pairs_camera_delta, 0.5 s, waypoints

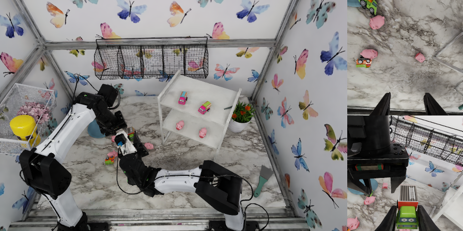R -169 89 774, -22 -71 67, 93 -37 -8, 28. L -235 65 835, 18 46 87, 88 -46 6, 44. Camera 893, 0 -63 -77

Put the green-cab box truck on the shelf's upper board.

R: position x=+111 y=-44 z=-67 rotation rx=-2.4 ry=+6.4 rz=+18.0 grip=-3 | L: position x=-47 y=-6 z=+68 rotation rx=-1.5 ry=-20.5 rz=-13.7 grip=+1
